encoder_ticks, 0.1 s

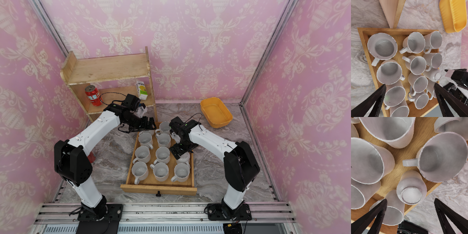R joints 39 100 78 -63 -1 3, 264 -92 117, 7 8 -99, 58 -82 -2, 94. L joints -22 102 93 -58 17 -19, 366 100 192, 23 -41 -88, -16 -91 38, 94. Camera -125 -55 890, 63 0 -77, 0 -100 -1
2492,3182,2938,1336,2037,2084,94,1796,3213,3101,1393,2243,1830,94

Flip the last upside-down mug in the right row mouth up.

2496,3184,2938,1332,2054,2092,95,1799,3209,3102,1382,2262,1831,95
